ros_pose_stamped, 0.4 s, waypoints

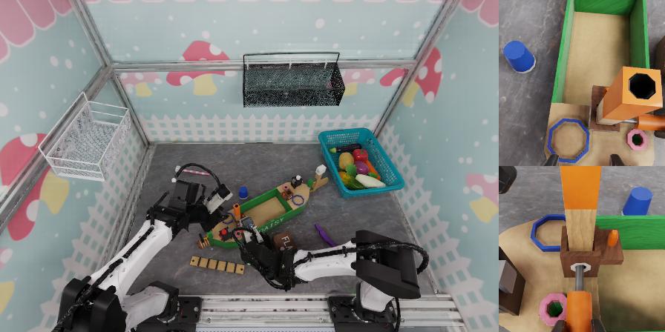R 213 62 94, 76 41 -50, 48 -88 1, 15. L 265 140 157, 39 -60 -70, -83 -56 1, 30. Camera -118 47 886, 63 0 -78, 0 -100 0
right_pose: {position: {x: 0.2130, y: 0.0615, z: 0.0942}, orientation: {x: -0.837, y: -0.217, z: -0.487, w: 0.121}}
right_gripper: {position: 0.0149}
left_pose: {position: {x: 0.2648, y: 0.1401, z: 0.1567}, orientation: {x: 0.815, y: -0.432, z: 0.338, w: 0.186}}
left_gripper: {position: 0.0302}

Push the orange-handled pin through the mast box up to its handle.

right_pose: {position: {x: 0.2275, y: 0.0693, z: 0.0934}, orientation: {x: -0.827, y: -0.228, z: -0.497, w: 0.133}}
right_gripper: {position: 0.0000}
left_pose: {position: {x: 0.2645, y: 0.1400, z: 0.1567}, orientation: {x: 0.815, y: -0.432, z: 0.338, w: 0.186}}
left_gripper: {position: 0.0300}
